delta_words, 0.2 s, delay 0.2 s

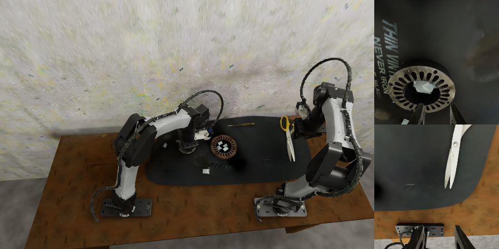R 438 752 430, -1 100 0, 100 1 0, 37. L -12 883 458, -3 100 -2, 31 -1 -95, 31. Camera 929, -1 84 55, 100 2 0

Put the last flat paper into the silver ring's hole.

R right 0 open 1 L right 69 up 15 near 89 tipaway 1 cw 17 tipright 2 open 7
